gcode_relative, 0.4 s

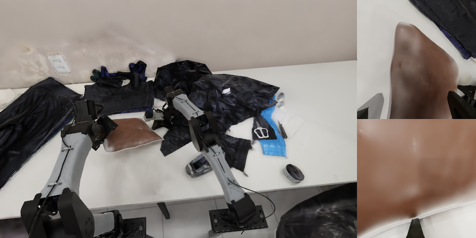R 445 88 13, -25 72 -64, 95 32 -1, 0. L 347 272 170, 51 9 -85, 64 -70 31, 81. Camera -82 -14 837, 57 -3 -82, -9 -100 -3

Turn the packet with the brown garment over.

T1 G91 G1 X0.0 Y0.0 Z-0.6
T2 G91 G1 X1.0 Y-1.6 Z-1.5 A-1.3 B7.2 C-3.6 S80.3
